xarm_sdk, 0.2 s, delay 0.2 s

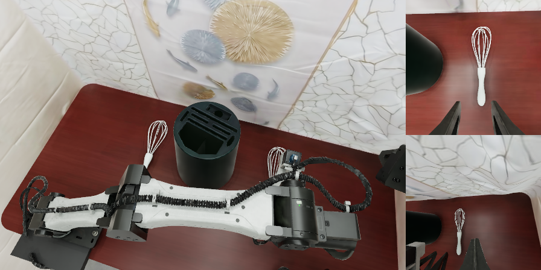R 248 -327 284, 68 18 -71, 0 -97 -25, 0. L 178 -169 129, 56 1 -83, -1 -100 -2, 39. Camera -28 -64 717, 46 13 -88, 27 -96 0
right.set_servo_cartesian([247.6, -327.1, 284.0, -160.7, -41.5, -13.3])
right.set_gripper_position(0)
left.set_servo_cartesian([178.1, -168.8, 129.4, -178.3, -34.3, -1.7])
left.set_gripper_position(354)

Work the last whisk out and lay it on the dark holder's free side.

right.set_servo_cartesian([245.2, -322.2, 284.1, -160.1, -40.9, -12.2])
left.set_servo_cartesian([179.0, -170.2, 132.3, -179.4, -34.7, -0.8])
